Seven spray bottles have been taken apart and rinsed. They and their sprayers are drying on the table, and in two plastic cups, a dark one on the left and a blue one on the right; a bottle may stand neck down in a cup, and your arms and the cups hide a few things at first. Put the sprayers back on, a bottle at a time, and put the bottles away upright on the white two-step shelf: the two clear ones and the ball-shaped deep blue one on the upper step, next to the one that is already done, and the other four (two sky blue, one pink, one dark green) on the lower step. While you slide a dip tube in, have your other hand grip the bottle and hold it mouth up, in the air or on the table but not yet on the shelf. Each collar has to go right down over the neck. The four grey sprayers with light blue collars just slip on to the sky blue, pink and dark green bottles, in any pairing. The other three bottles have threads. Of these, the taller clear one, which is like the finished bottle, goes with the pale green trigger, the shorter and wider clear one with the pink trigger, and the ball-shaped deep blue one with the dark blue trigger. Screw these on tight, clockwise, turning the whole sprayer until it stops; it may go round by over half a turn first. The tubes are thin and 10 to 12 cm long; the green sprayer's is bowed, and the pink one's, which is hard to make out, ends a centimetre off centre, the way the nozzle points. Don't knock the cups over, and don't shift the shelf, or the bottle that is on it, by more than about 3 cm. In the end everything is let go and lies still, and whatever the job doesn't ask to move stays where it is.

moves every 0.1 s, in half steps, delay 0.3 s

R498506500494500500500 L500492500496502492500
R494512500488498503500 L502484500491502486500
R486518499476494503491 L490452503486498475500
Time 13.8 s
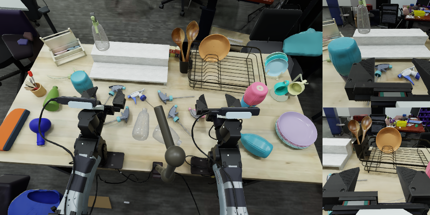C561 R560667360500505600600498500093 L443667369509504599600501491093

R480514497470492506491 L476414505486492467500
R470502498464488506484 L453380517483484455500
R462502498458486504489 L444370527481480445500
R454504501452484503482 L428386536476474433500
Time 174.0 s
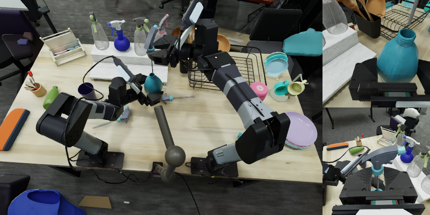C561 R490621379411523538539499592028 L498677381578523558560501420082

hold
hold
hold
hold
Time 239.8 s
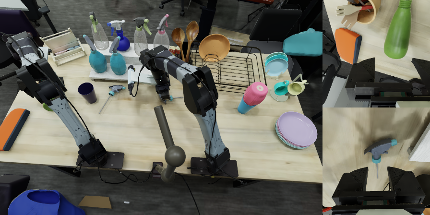C561 R511698381524597505491497600048 L363690374483594469597522514092

R496500500
hold
R500506500 L489510513506500506500
R502512500500498500500 L475520525513500511500
R508526500 L477542523511498511500
R512540499500496500500 L483556515508498508500
R518550499 L488560507504498506500
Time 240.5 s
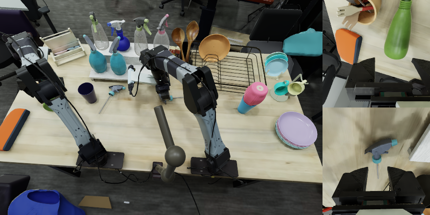C561 R511698381524597504491498600048 L363690374483594470597522514092

R516550503 L492558504
R510544507506498504500 L494554502502498504500
R507540510506498504500 L496552498
R504532508506498504500 L498544496500498502500
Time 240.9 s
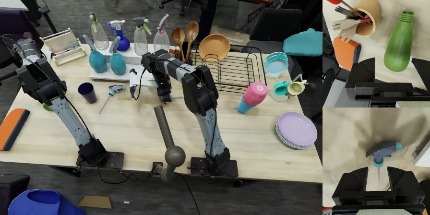C561 R513704380525597503490500600048 L362699376481594472596524514092

R503524512506498504500 L500542494498498500500
R502518508 L505528488494498498500
R504514504 L511526479490498495500
R504512500 L513524477490498493500
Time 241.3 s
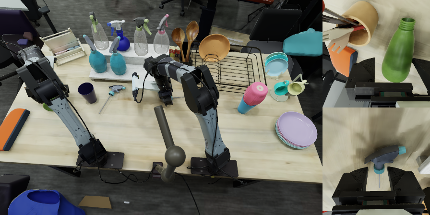C561 R515710380525597503490499599048 L362706376481594473596524514092

R506510498 L513522477490498495500
R504506498 L513522477490498495500
R506506498 L513522477490498495500
R506506498 L511520481492498494500
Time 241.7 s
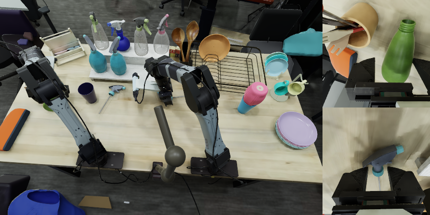C561 R514711381523597505489498599048 L362707376480594473596524514092

R506506498 L509518481492498494500
R504502498 L507516484492500496500
L505512488494500496500
L503506490
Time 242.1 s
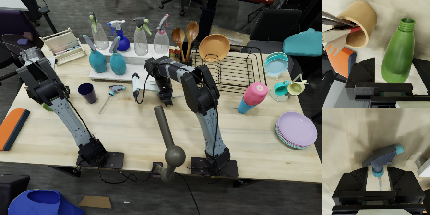C561 R515712381523597505489498599048 L362708375481594472596523514092

L502504492
L502504492
R502500500502500500460 L502504492496500498460
R502500500502500500460 L502504492496500498460
R500498504502502502471 L502504494498500500460
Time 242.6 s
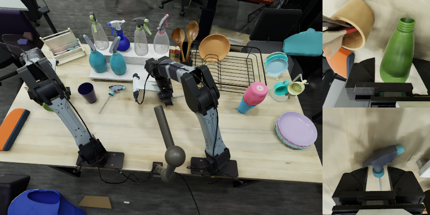C561 R515712381523597505489498599048 L363709375482594470596522514092

R500498504502502500472 L500502496498500500460
R500498502502500500472 L500502496498500500460
R500498504 L500502496498498500460
R502496498500500500490 L507496488496500496490
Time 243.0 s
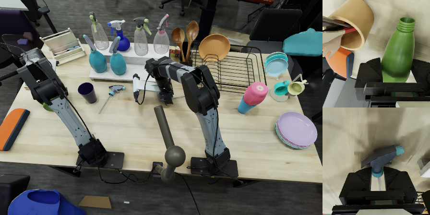C561 R515712381524597504489498599028 L363709374483594470597522514066

R506494492498500498490 L513490481492500494490
R503484488496504500490 L523472485497502488490
R503476484494506500490 L532454494503506482490
R495456486498512508490 L543418508521510479490
R485434489503516516490 L553380519537512478490
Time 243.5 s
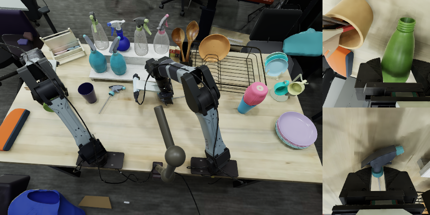C561 R515712381524597504489498599028 L364709372484593467597521513066

R466404506514524531490 L568340530559516480490
R453380519525528543490 L586318531573520480490
R445362519529532554490 L610326530579524479490
R439354520532534564490 L624344531583528477490
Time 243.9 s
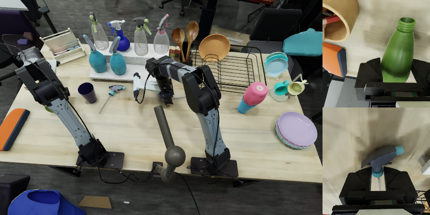C561 R515711379522597503492499600028 L369706370493594468599511512066

R441352512528532568490 L642372534583532473490
R440356508526530571490 L651386541587534473490
R438358506522526573490 L657400553591536473490
R434356506523522577490 L662408565593536473490
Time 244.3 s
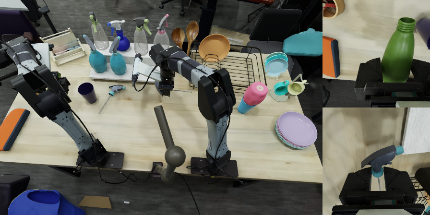C561 R509690382498598518510483598028 L385679370502600503600497504066

R432348506523518579490 L663422581594538470490
R432342508523512581490 L664432595596542468490
R432336508523508583490 L658448603594544468490
R432330506521502583490 L653456607594546470490
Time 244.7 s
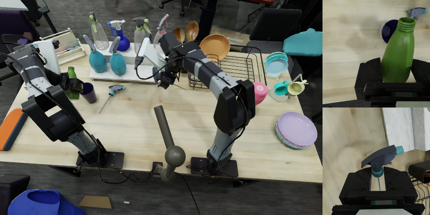C561 R503671382471590531530477593028 L409670369520592533598483490066

R434326502521496585490 L644460606591548475490
R436320498521492585490 L638458602587548477490
R443320487519486585490 L630452595583546481490
R451314481517482583490 L627450587581544483490
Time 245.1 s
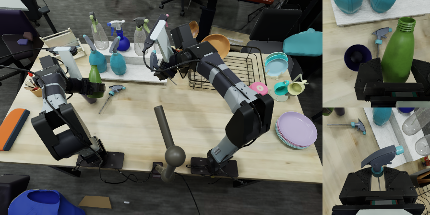C561 R497651383445572542543482588028 L434675376543574552590472465066

R464332474516480575490 L625450575577540483490
R474348469516478565490 L622448565575536484490
R484382467513480551490 L617434555575532484490
R490404471512482539490 L613422551577530483490
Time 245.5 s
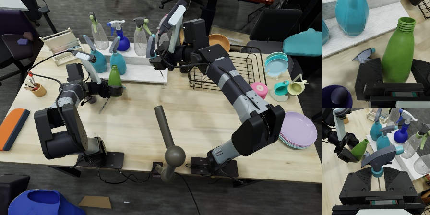C561 R492632382423545544547493588028 L454682384561556556577474443066

R495434480514490525490 L612408537577528479490
R499454490515496515490 L612400525577526477490
R500466492513496509490 L611392506577526473490
R500468492510496507490 L606386494576524471490
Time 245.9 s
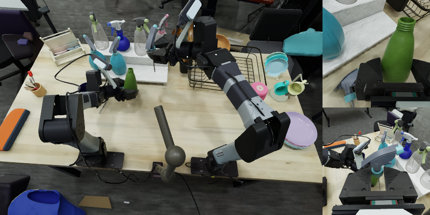C561 R491621380413527541543502590028 L471688387572542555567480428066

R498464492510496507490 L593392482566522472490
R495462490510496507490 L581398475559520475490
R495462490510496507490 L561416474547520481490
R495460490510496507490 L547438475535518486490
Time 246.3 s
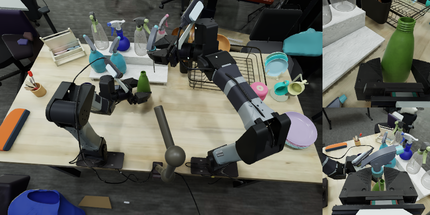C561 R491622380412526541543502590028 L487688384582526551556487418066

R495460490510496507490 L531444484529514490490
R495460490510496507490 L523444491527510490490
R496462492510496507490 L518440497527510490490
R498468494508498506490 L516440499527508490490
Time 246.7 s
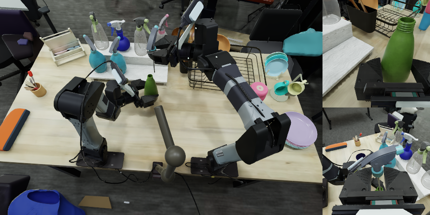C561 R491622380412525541543503590028 L495686380586518547549491413066

R498478496506498504490 L516442497528508492490
R498486498 L516442497526508492490
R498492500 L514446497526508492490
R500494502 L512450499522506493490
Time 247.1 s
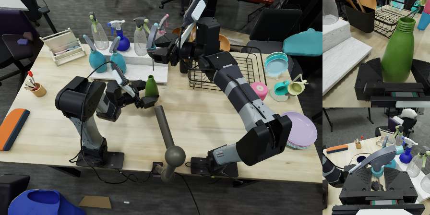C561 R491618379411522540542501591028 L496686380587517547548492413066

R500494502 L508458502520504495490
R500496502 L504468504514502497490
L502478504508502498490
L500490504
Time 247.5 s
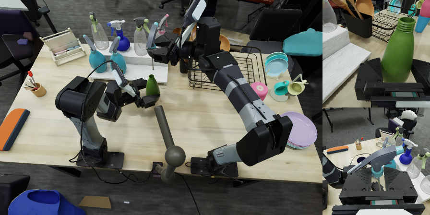C561 R491617379411521540541500591028 L497682379588512545546496411066

hold
L498506502
L498506502
L498506502
